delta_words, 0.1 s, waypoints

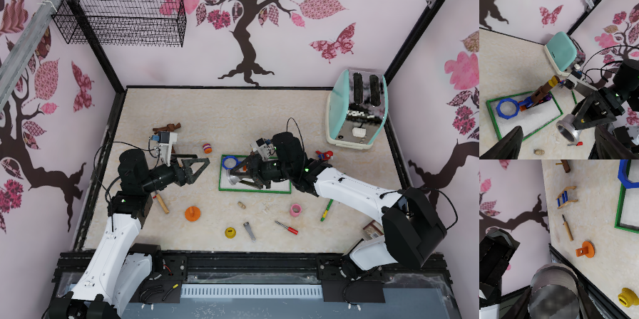R -3 737 358, -90 44 6, 43 90 -7, 44. L -113 677 378, 80 21 56, 54 -64 -54, 73. Camera 918, 0 87 49, 100 0 0

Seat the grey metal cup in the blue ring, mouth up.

R right 20 up 44 away 10 tipnear 1 ccw 1 tipleft 14 close 44 L right 26 up 17 near 1 tipnear 4 cw 5 tipright 13 open 1
